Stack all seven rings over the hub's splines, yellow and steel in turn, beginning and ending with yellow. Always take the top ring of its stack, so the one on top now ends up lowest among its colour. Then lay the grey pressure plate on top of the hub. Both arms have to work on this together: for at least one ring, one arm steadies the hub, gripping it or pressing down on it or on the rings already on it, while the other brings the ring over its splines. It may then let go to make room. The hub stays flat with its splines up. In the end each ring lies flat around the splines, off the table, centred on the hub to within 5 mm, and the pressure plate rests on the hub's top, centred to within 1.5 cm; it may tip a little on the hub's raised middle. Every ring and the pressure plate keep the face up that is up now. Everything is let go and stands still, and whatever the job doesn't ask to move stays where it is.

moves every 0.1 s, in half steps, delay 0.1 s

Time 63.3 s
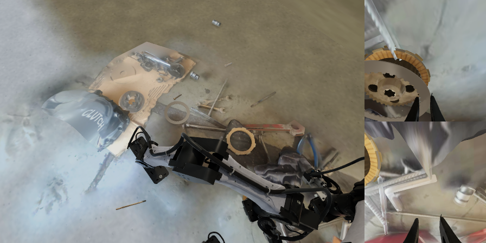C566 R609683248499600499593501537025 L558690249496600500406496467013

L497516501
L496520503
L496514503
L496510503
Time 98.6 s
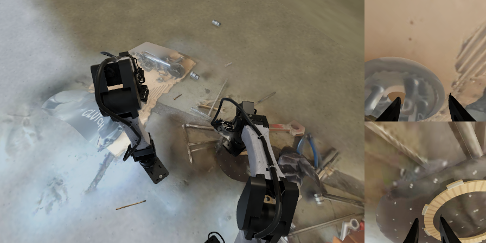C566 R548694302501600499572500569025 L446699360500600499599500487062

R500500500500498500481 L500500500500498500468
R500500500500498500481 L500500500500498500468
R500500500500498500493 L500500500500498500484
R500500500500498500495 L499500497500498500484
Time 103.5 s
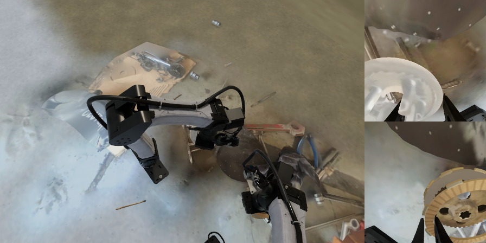C566 R557689251496600498599504513011 L519686307496600500477499403047

L512494503503504495490
L510496503
L504498500
hold
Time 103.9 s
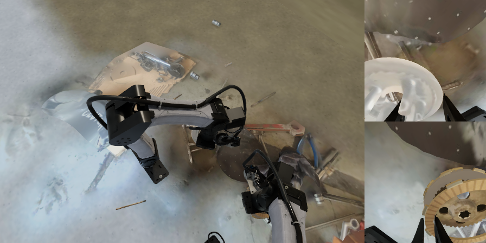C566 R557689251497600499599503513011 L520686307498600500476499403047

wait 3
R501506498
R500512496
R500516496
R499516497
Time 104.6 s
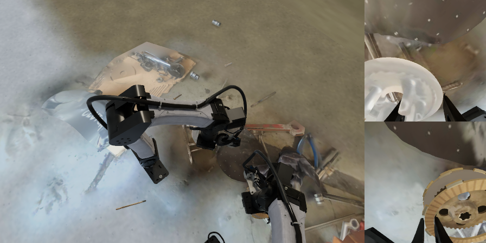C566 R557690251497600499599503513011 L520686307498600500476500403047

R498510499
R499510497
R499512497
R499512497
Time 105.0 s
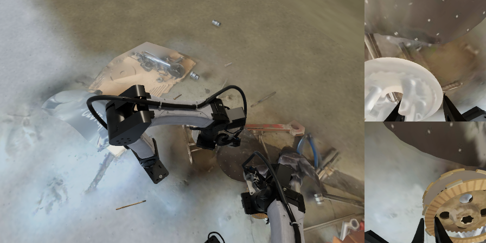C566 R557691251497600500599503513011 L520686307498600500476500403047

R497512496
R499508497
R499508497
R499506497
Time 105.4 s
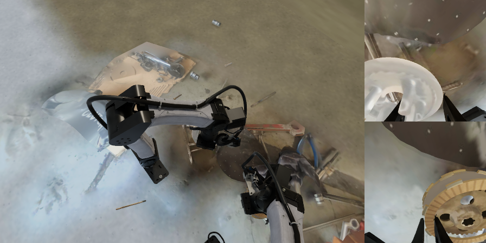C566 R557692251497600500599503513011 L520686307498600500476500403047

R499506497
R499506497
R498506499
hold
hold
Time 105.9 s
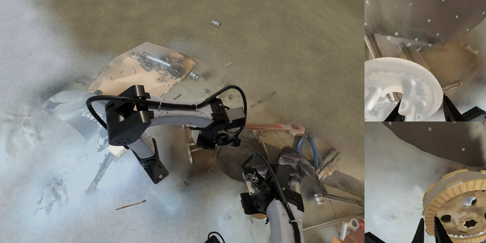C566 R557693251497600499599503513011 L520686307499600500476500403047

hold
hold
R500500500500500500515
R500500500500500500515
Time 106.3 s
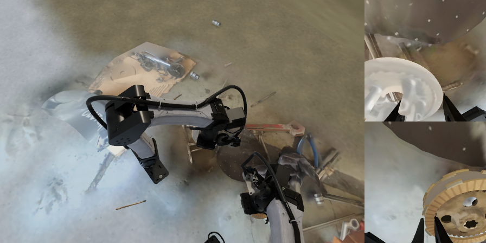C566 R557693251497600499599503513019 L520686307499600500476500403047

R500500500500500500511
hold
hold
hold
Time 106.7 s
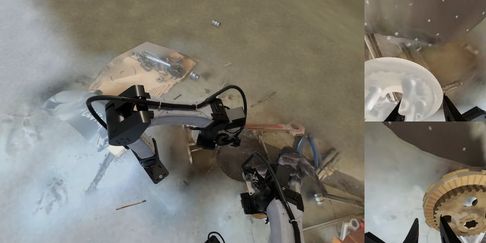C566 R556693251496600498599504513025 L520686307499600500476500403047

R500488500
R503476499
R512462497
R526448502
R545442504509498495500 L509498487500510500490
R553444501510498494500 L519496471500518500490
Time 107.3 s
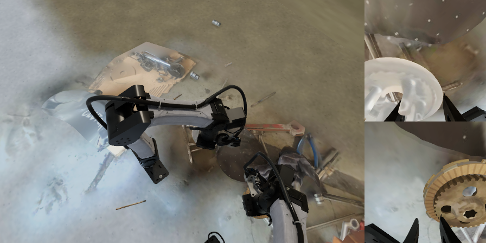C566 R560688248495600496599506512025 L521686306499600500473500404047

R561456494510496494500 L532496453500530500490
R565464490507494495500 L542496442500538500490
R567470486505494494500 L543504434500542504490
R568476484505492494500 L541508433499544506490
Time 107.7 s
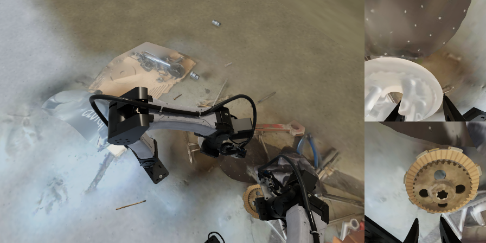C566 R568685246496600499599504510025 L526684297501600501457501410047

R570484481503492495500 L542510432500546504490
R570486479500492496500 L544508433500546504490
R571486481500492496500 L544508433500548504490
R572486480501492494500 L546510433502548505490
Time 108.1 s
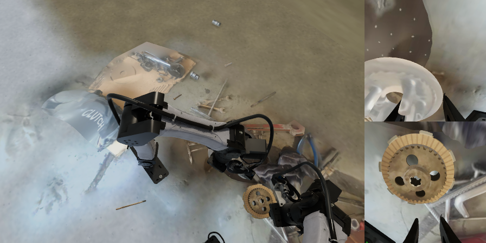C566 R579685241496600499599504510025 L535684283502600500433502426047

R573486478501492494500 L544510433502548505490
R573486478501492494500 L541512433504548506490
R573486478501492494500 L542512436504548506490
R573486478501492494500 L546512438504550506490
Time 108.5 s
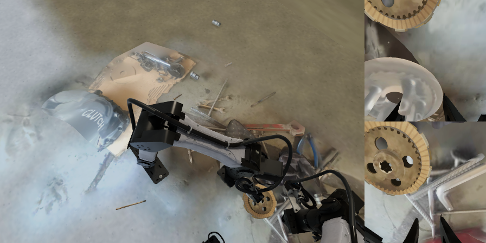C566 R589685237496600500599504511025 L544683271503600500417502445047

R572486475501494494500 L552512443504550506490
R571486477498494495500 L555514447504550506490
R552486485498494495500 L538516467502536505490
R546488487498494495500 L533512474502534505490
